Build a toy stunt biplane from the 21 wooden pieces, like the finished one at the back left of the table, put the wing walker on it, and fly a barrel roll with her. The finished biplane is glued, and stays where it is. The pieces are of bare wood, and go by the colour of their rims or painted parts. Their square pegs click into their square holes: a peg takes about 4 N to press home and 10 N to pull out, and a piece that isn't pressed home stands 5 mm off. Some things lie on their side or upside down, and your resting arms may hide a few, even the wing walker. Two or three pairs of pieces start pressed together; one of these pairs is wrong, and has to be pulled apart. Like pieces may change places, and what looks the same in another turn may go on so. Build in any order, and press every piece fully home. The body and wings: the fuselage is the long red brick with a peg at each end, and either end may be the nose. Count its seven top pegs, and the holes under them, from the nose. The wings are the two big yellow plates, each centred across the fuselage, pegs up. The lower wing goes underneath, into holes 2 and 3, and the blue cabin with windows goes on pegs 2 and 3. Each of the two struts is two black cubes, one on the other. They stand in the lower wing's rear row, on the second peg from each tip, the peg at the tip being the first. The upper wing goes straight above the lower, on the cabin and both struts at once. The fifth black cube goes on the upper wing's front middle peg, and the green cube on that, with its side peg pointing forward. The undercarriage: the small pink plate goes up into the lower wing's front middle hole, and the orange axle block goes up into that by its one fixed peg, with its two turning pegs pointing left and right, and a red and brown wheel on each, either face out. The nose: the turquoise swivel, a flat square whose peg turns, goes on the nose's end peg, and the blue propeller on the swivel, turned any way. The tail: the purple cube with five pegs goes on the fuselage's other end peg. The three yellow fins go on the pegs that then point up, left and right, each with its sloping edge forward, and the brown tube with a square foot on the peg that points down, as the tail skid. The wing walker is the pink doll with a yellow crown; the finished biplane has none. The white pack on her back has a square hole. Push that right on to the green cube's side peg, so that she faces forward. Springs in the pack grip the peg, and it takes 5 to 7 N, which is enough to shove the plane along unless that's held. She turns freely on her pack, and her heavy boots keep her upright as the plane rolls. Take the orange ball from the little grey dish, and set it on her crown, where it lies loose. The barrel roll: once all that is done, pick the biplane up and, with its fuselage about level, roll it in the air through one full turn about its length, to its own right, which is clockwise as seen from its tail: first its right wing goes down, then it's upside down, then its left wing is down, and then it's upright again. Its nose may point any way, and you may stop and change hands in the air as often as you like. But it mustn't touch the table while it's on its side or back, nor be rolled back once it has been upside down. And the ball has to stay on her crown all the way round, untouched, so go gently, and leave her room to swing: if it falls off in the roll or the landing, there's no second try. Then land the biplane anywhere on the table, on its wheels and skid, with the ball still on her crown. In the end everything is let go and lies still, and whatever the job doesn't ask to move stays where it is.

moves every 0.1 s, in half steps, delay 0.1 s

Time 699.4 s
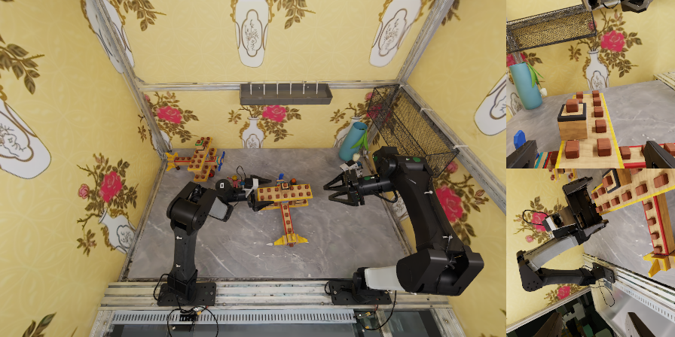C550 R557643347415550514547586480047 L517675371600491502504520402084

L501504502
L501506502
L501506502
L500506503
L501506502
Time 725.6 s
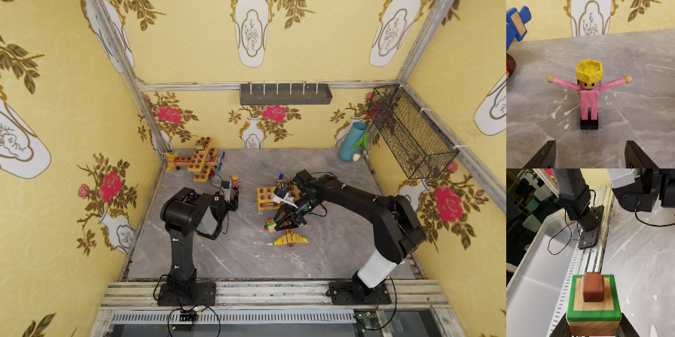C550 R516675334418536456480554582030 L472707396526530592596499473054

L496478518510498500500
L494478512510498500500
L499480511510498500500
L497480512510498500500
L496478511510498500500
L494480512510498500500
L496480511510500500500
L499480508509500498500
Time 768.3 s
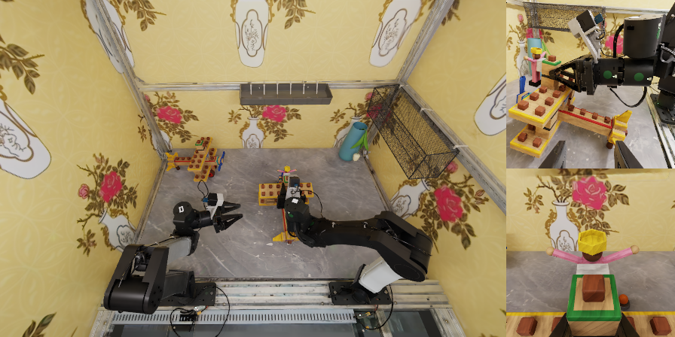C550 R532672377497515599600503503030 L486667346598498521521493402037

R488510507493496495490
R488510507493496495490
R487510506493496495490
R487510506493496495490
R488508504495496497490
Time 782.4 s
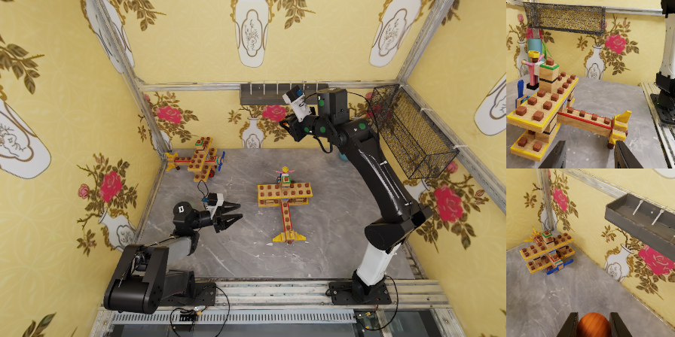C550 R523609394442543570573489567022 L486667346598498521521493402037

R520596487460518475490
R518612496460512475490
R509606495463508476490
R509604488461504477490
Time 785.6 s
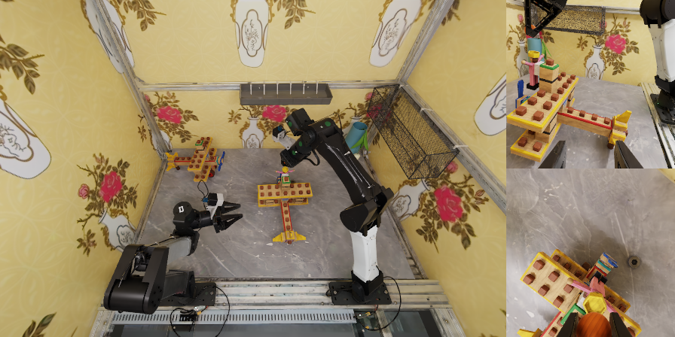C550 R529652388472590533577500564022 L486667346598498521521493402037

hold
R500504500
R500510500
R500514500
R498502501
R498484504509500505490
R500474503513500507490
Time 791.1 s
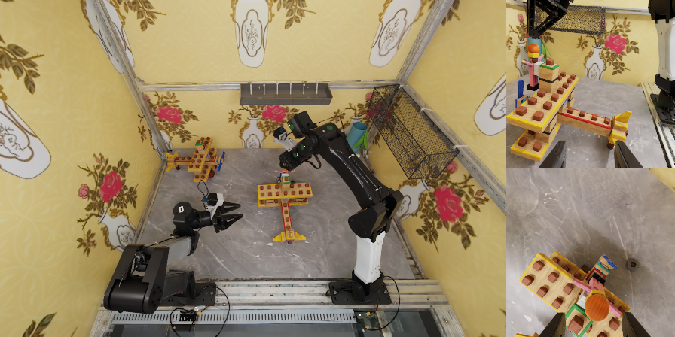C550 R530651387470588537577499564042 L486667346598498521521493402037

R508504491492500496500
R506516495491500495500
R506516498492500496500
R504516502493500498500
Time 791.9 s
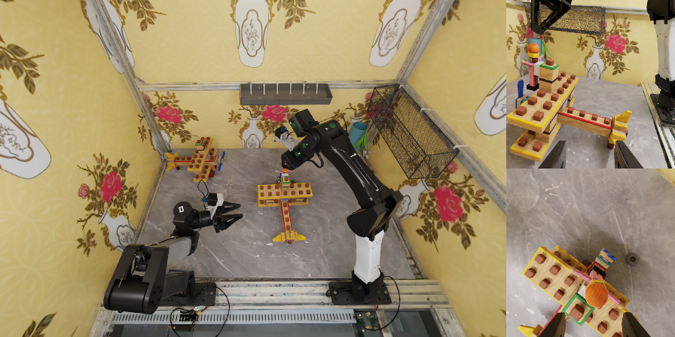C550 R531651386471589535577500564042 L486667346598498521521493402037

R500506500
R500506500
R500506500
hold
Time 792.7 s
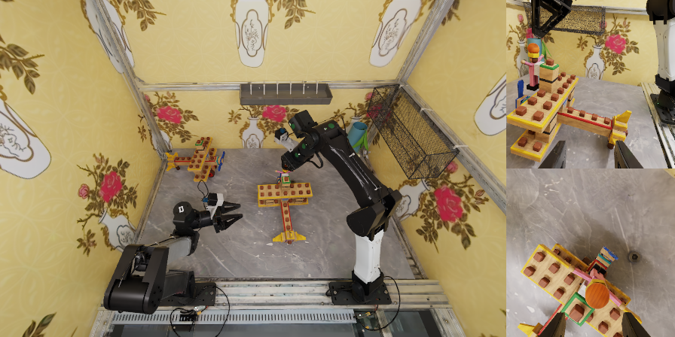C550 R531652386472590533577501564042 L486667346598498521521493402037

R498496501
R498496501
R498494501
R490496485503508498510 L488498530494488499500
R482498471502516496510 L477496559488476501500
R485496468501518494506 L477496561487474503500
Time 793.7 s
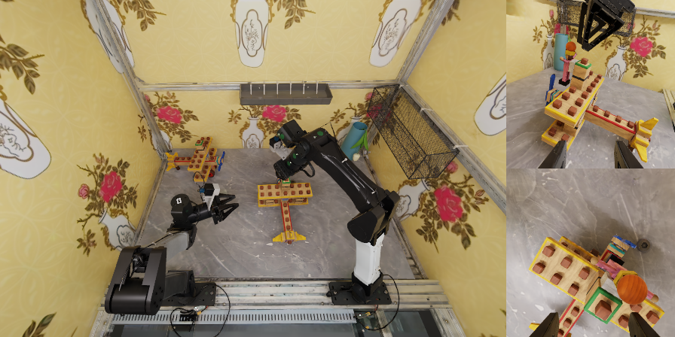C550 R525656377480592533582498557052 L480666359592503540540484410037

R495476471518534501500 L457514565478466507500
R497488461520538499500 L443512570475460510500
R488488456524538501500 L436512571473458511500
R492492461527540505500 L432520562472458512500
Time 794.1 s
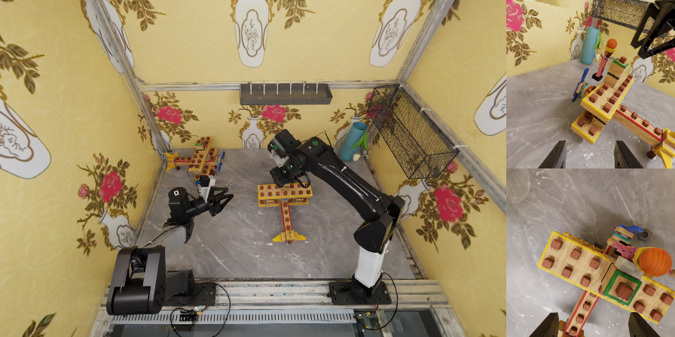C550 R524657371486591538588494548052 L474667367584510553554477419037

R497496467529542508500 L429524556470458514500
R503506472530540509500 L426528545468458515500
R505512473531538511500 L426526538467458516500
R507516477531536514500 L423526528467460516500
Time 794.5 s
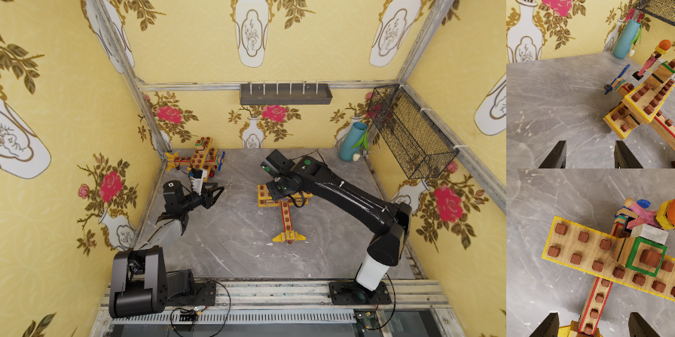C550 R522663362492588546593490535052 L463670376570523567571470436037

R508518481532532515500 L419526520465460517500
R512522483534530517500 L418526509464462519500
R512524483532528518500 L419526500465462520500
R515526483532526518500 L420526489463464521500
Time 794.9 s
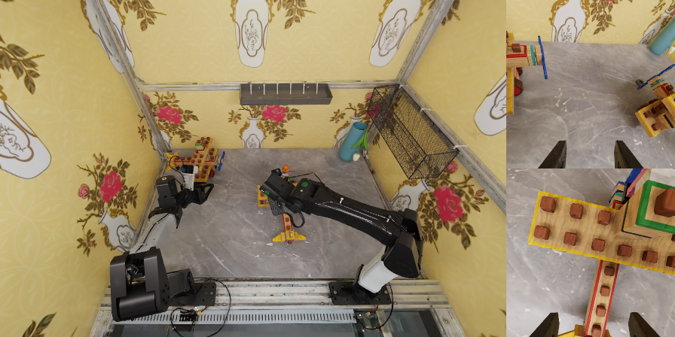C550 R524673356496584554597489523052 L451673380553540575584467458037

R516528485532526521500 L420526479462466520500
R522530483532524521500 L421524468461468521500
R525532483532524521500 L422522460461468521500
R524528491530522522500 L428518447458470521500
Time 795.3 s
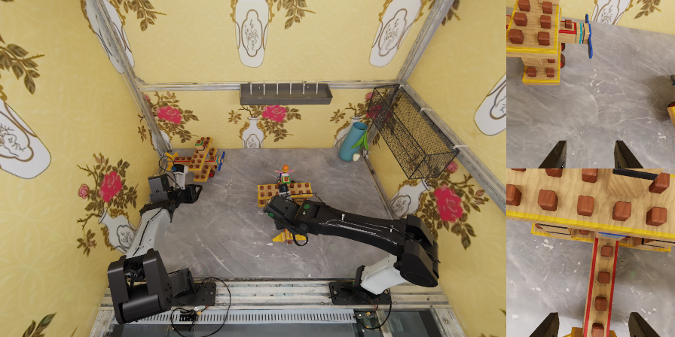C550 R529685349498579561599492514052 L437676378533560573594470483037

R521524501529520520500 L429516439456472522500
R511516524525518519500 L430514428455474520500
R501508540521514514500 L433512418453474522500
R494500548519510511500 L441510409452476520500
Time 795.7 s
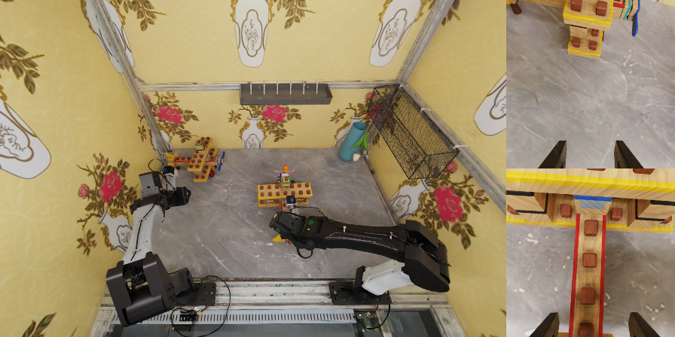C550 R532693348496575566600497508052 L426678370516576564597478503037

R496504547515508506500 L448504401451478518500
R500504533513504500500 L464502422463486514500
R499496521510504500500 L471500421463488511500
R498488514510502500500 L478498423465490510500
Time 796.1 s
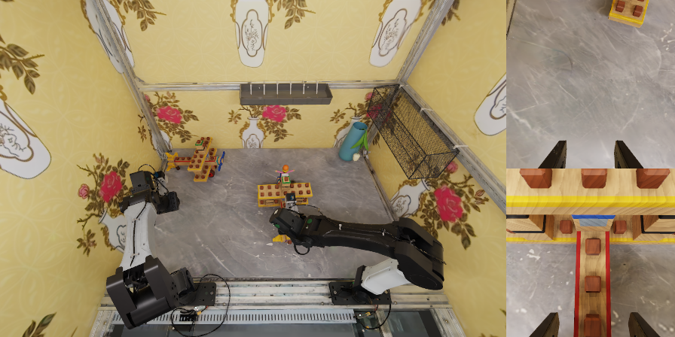C550 R531695352495573569600501506052 L419678359504587549598487516037

R501486512509504498500 L477494426467490510500
R503488510509504498500 L484494444476494509500
R505488509508504497500 L489496447479496506500
R505488509508504497500 L490494452481496505500
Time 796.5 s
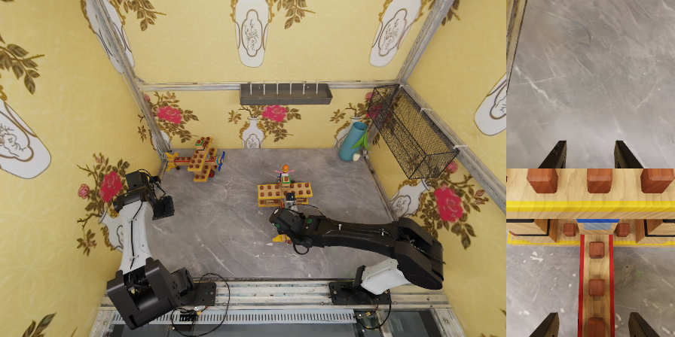C550 R531695353495572569600501506052 L415678351498593538597493522037

R505490509508504497500 L489490457484496505500
R505490509506504498500 L493488462485498504500
R503490508506502498500 L496490465487498506500
R501492504 L497490467487498503500
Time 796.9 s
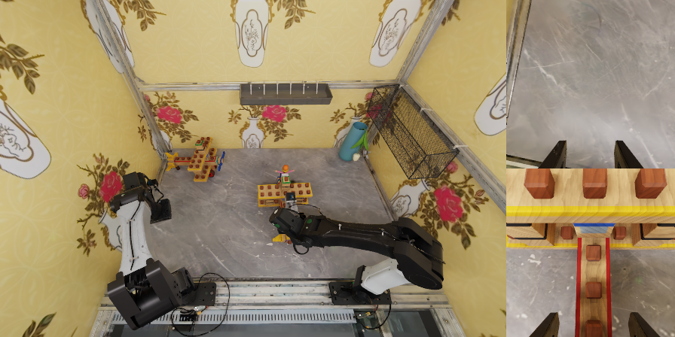C550 R531694353497571571600500505052 L414677347496595531597496524037

R498494504 L496492470488498504500
R497496502 L496490470490498503500
R496496501 L497492474490500503500
R496498501 L499492480493500501500
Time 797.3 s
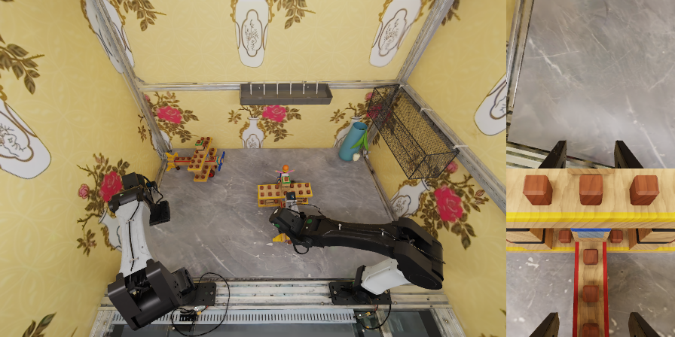C550 R532694354497570572600499505052 L413677344494596527597499526037

L499492486
L501494489
L501494492
L501492492
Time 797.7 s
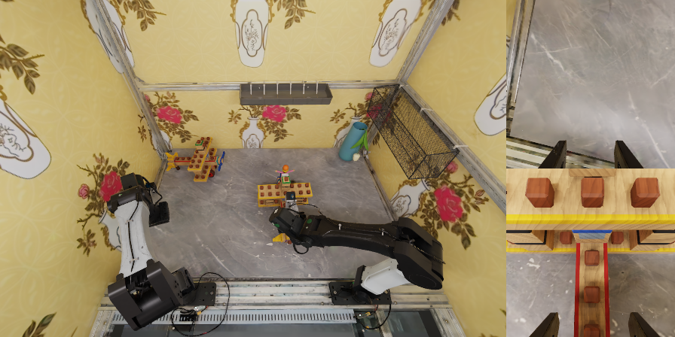C550 R531693354497570572600500505052 L413676343494596526597499526037

L501494494
L501496494
L500500497
hold
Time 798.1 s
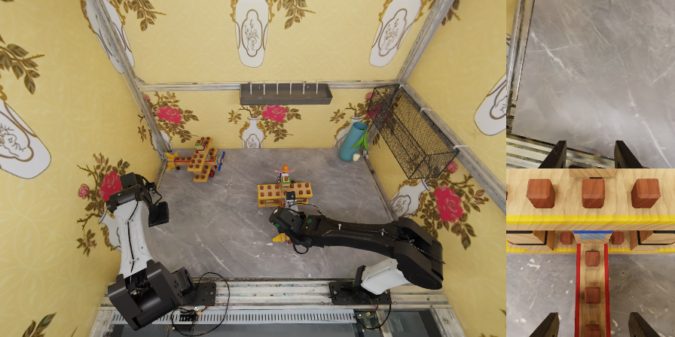C550 R531693354497569572600500505052 L413676342494597525597499526037

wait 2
R500504503
R498508507
R499514511
R500518516
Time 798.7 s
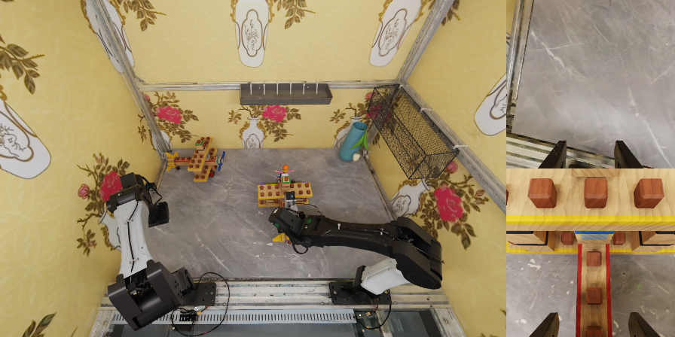C550 R531694355497569572600499505052 L413676342494597525597499525037

R499520518
R499524518
R498526517
R498526514
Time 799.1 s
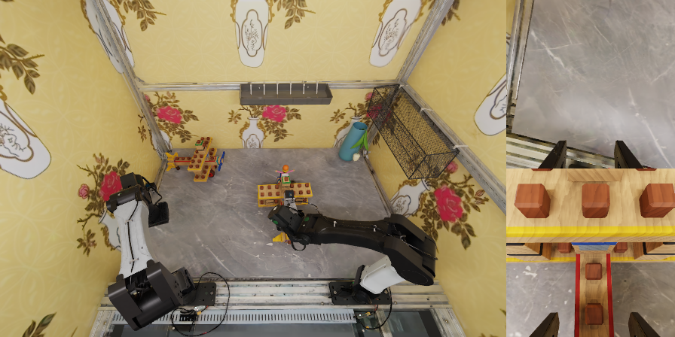C550 R531696359498569573600499504052 L413676342494597525597499526037

R501522507
R501522504
R504524505
R504526502
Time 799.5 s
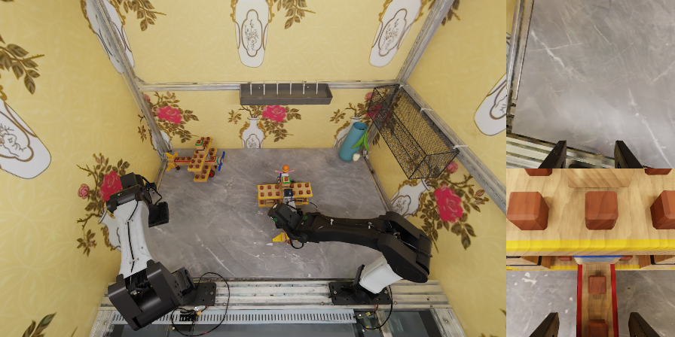C550 R530697361497568573600500504052 L413676342494597525597499526037

R506526501494498499500
R504526499494498499500
R506524498494498499500
R506524498494498499500
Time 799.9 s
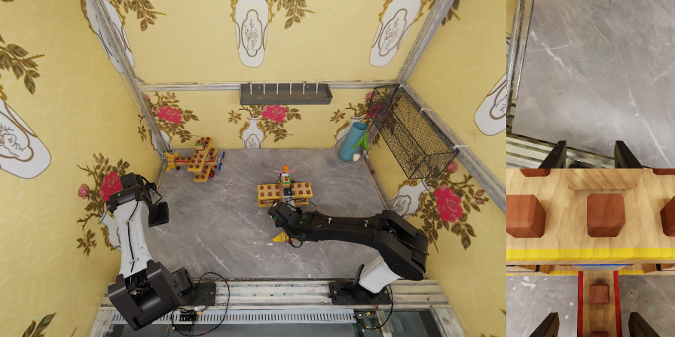C550 R530698362497568573600500504052 L413676342494597525597499526037

R508522497494498499500
R506522495494498499500
R508522494494498499490
R508520491494498499490
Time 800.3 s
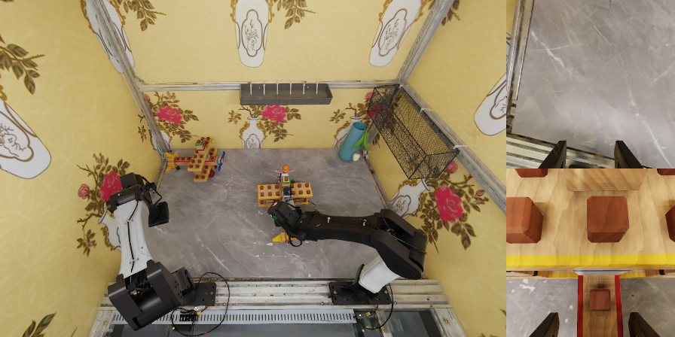C550 R530699363497568573600500504050 L413676342494597525597499526037

R508520491494498499494
R508520491493498498500
R510520490493498498500
R508518491494500499500
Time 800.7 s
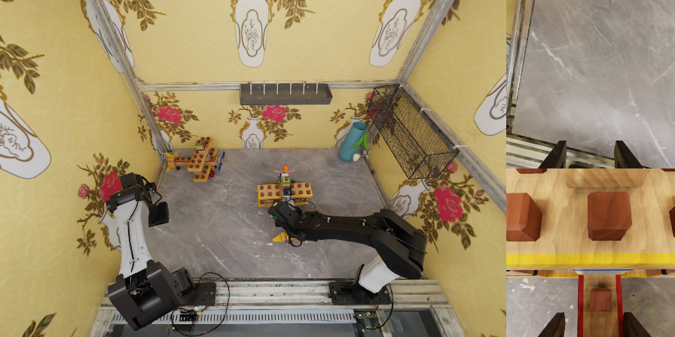C550 R530700363496568573600501504042 L413676342494597525597499526037

R505512493496500498492
R500504497497500500492
R500500500498500501495
hold
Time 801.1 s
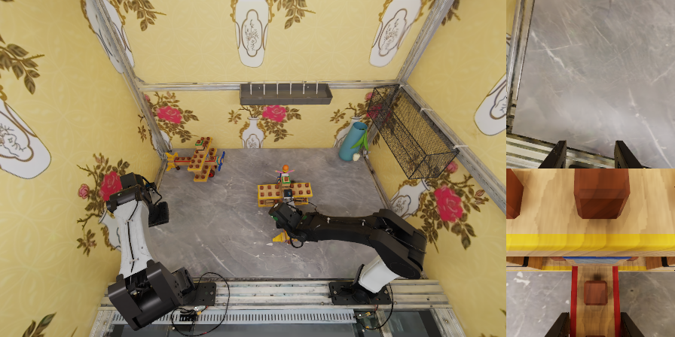C550 R531701362497570572600500505035 L413676342494597525597499526037

hold
hold
R500498500500500500466
R500498500500500500466
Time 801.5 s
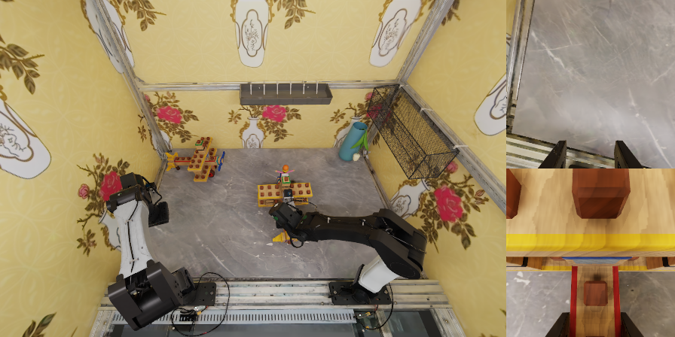C550 R531701362496570571600500505033 L413676342494597525597499526037

R500498500500500500470
R500498500500500500470
R500498500500500500470
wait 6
R500492500
R500486500
R500474500
R500462500
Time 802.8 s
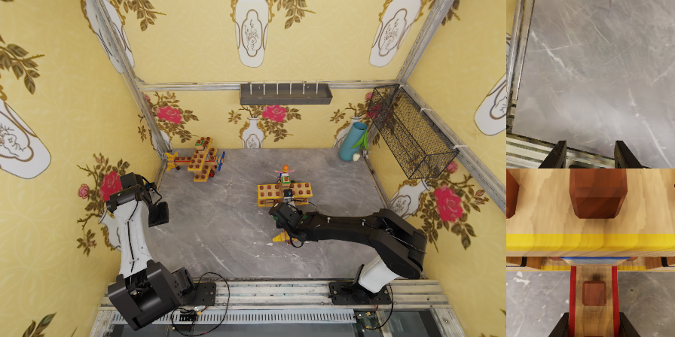C550 R531701362497571571600500505031 L413676342494597525597499526037

R503448498497502502490
R505436496495506504490
R507424499495512504490
R511416504498518504490
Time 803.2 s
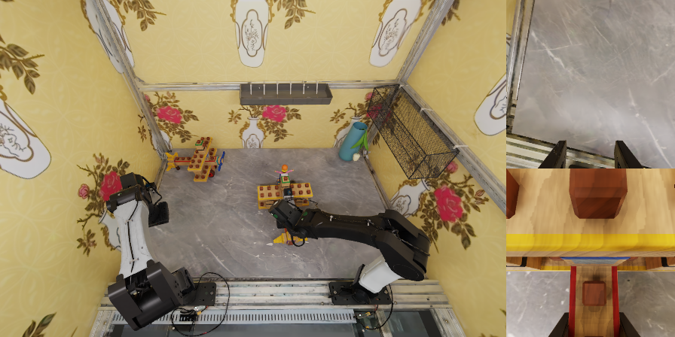C550 R531699359498577564600498506031 L413676342494597525597499526037

R516408508504528505490
R517402512509534508490
R517398522516540510490
R515396529523544513490
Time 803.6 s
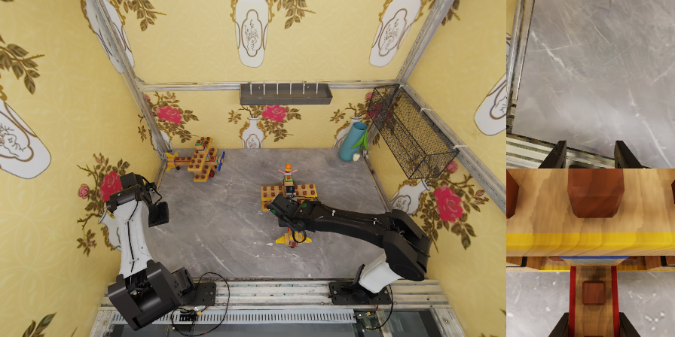C550 R535693355507584554600494496031 L413676342494597525597499526037

R520402535527546509490
R530410538529550505490
R538416539528550500490
R548418541530552496490
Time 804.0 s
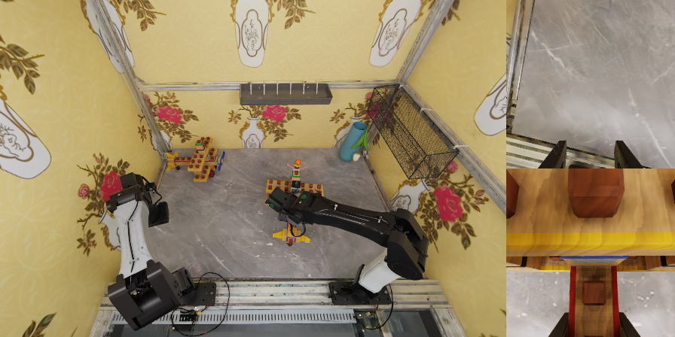C550 R536687355512585551598498480031 L413676342494597525597499526037

R555416541532552495490
R558414541534550491490
R564416539533548490490
R565416538533546487490
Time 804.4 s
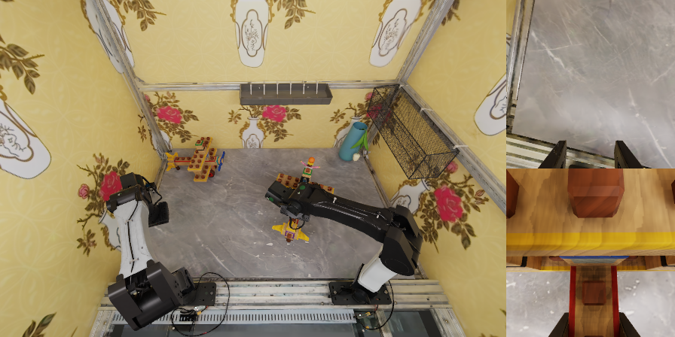C550 R542682355524586545590497457031 L413676342494597525597499526037

R570416537533546487490
R573416537533546487490
R571414538534544488490
R571412541537542489490
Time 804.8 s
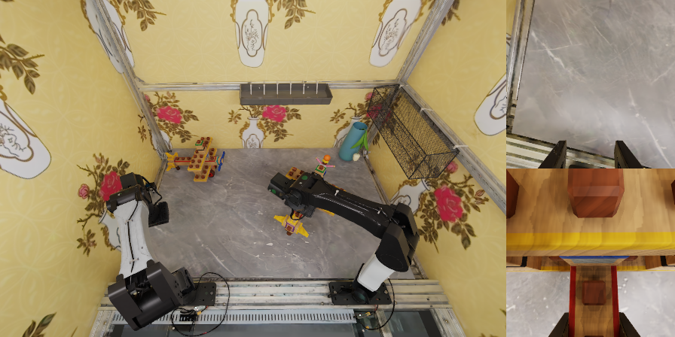C550 R547676357532586540579500438031 L413676342494597525597499526037

R568412544541540491490
R563412547542538492490
R558410551546536494490
R555404553548534496490
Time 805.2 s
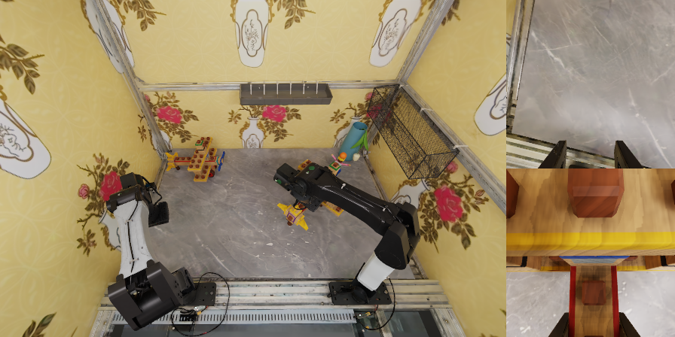C550 R553670360535585539565508425031 L413676342494597525597499526037

R555402556550532496490
R555400556552532495490
R556396558555530495490
R557390557556530497490
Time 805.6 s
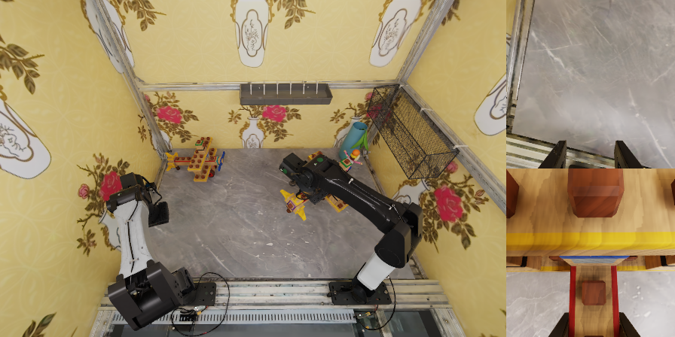C550 R556664366534584543552521417031 L413676342494597525597499526037

R559384558559528497490
R560378557560530496490
R561368558566528496490
R561360558569528497490
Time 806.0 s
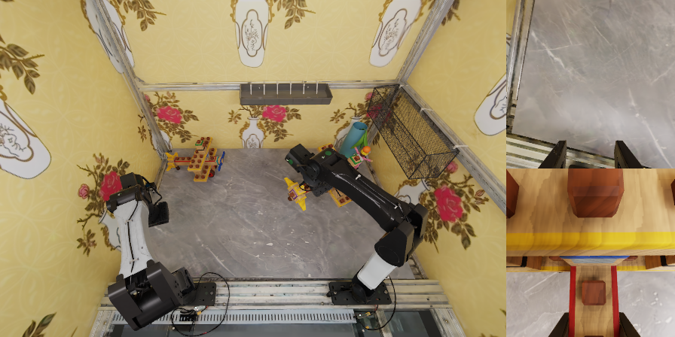C550 R559659370535581547542531415031 L413676342494597525597499526037

R563354554570528498490
R556370542562524494490
R555364541565524495490
R558358541566526494490
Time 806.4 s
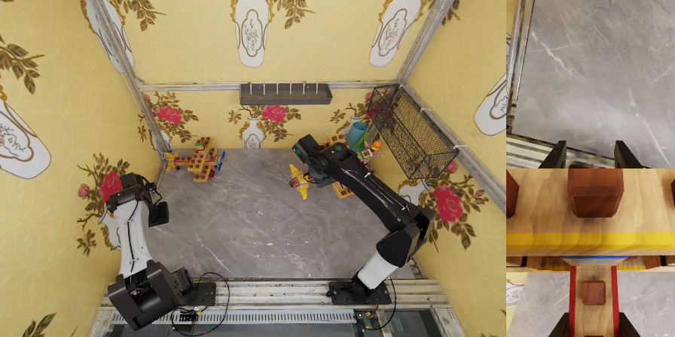C550 R563651376536575555532546417031 L413676342494597525597499526037

R554368536561522493490
R558356538565524495490
R561346536567526495490
R554356529562524494490
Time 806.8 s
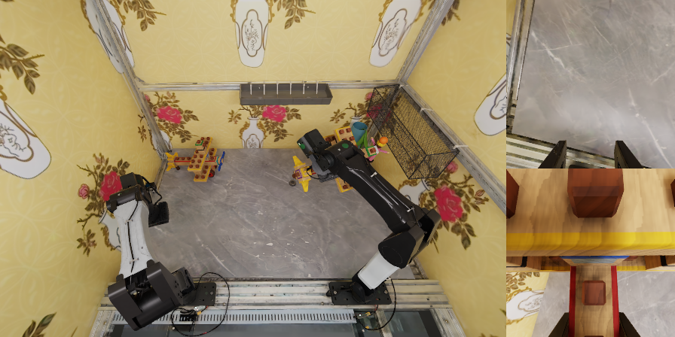C550 R566645380536570561526555421031 L413676342494597525597499526037

R558346531567526495490
R552362520561524493490
R557350521565526495490
R554360516558524493490
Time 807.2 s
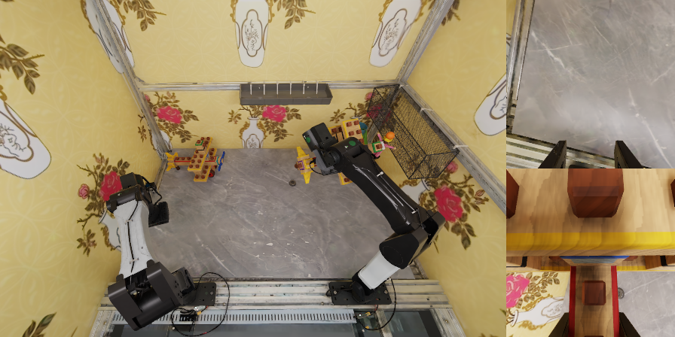C550 R568639384538564567522564426031 L413676342494597525597499526037

R558344518565526495490
R556356512559524494490
R558340513565526495490
R553352506559524494490
